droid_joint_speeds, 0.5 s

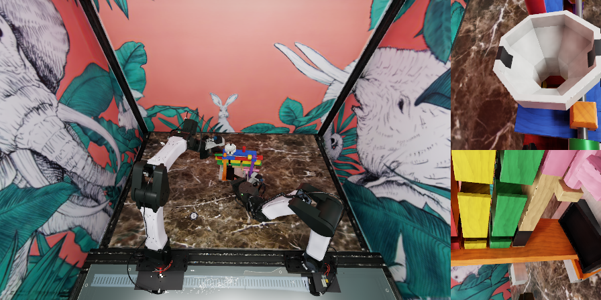R joints 54 106 40 49 29 90, 343 9 107, 90 35 -26, -18 -25 -95, 0. L joints -12 113 96 -40 45 69, 443 85 181, 22 -78 -58, -96 -6 -27, 0. Camera -129 56 874, 64 -1 -77, 1 -100 1

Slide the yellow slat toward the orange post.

[-0.52, -0.27, -0.39, 0.28, -0.82, -0.06, 1.00, 0.00, 0.00, 0.00, 0.00, 0.00, 0.00, 1.00]
